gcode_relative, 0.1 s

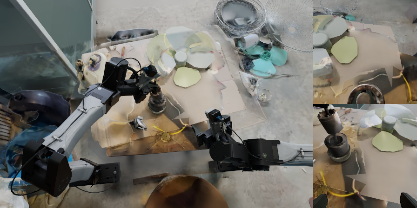R 146 -145 166, 79 35 -51, 40 -91 0, 91. L 295 24 186, 19 -82 -54, -96 -27 6, 8. Camera -18 37 894, 32 -2 -95, -9 -100 -2

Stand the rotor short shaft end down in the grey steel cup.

T1 G91 G1 X0.0 Y0.0 Z0.0 A0.0 B0.0 C0.0 S91.7
T2 G91 G1 X0.1 Y0.7 Z-0.6 A0.2 B0.1 C0.0 S0.0
